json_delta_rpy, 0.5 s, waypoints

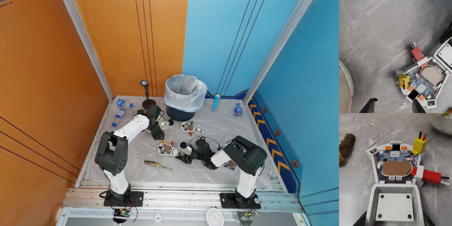R 252 14 18, 25 86 -44, 96 -29 -1, 54. L 333 124 95, 11 -34 -93, -91 -41 4, 42. Camera -119 75 865, 64 0 -77, 1 -100 1

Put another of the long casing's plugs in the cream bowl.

{"right": {"position": {"x": -6.6, "y": -7.3, "z": -16.3}, "rotation": {"roll": -2.8, "pitch": 2.9, "yaw": -0.8}, "grip": 0.14}, "left": {"position": {"x": -13.4, "y": -6.8, "z": -5.9}, "rotation": {"roll": 1.0, "pitch": -1.3, "yaw": 1.3}}}
